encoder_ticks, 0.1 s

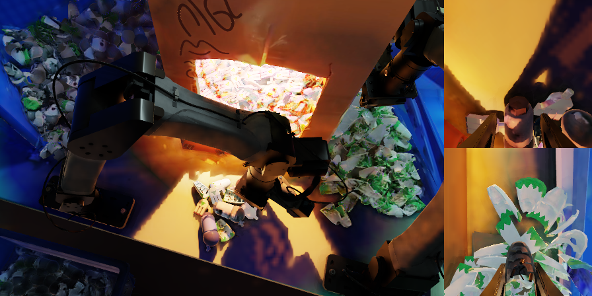R joints 10 109 84 -58 -3 -9, 377 -239 91, 11 7 -99, 31 -95 -3, 30. L joints -71 118 81 -55 0 36, 120 -39 25, -1 2 -100, -96 29 2, 48. Camera -113 -30 717, 41 12 -90, 27 -96 0
2156,3291,3005,1390,2015,1950,30,1239,3388,2974,1424,2047,2457,48

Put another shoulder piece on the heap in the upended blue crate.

2155,3287,2997,1393,2014,1948,45,1239,3391,2978,1421,2046,2450,42
